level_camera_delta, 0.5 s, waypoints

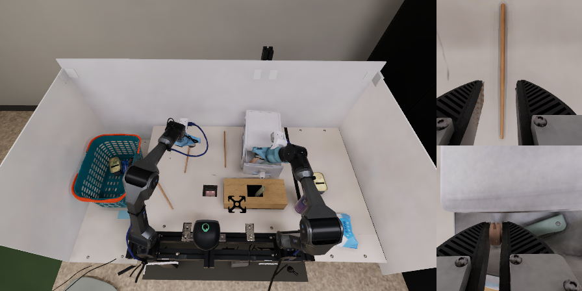R 183 846 521, -34 82 47, 91 42 -8, 11. L -160 932 640, 3 94 34, 100 -1 -7, 32. Camera 1178, 0 83 56, 100 0 0

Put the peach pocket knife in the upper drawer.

R503502501500499500518 L500500500500500500498
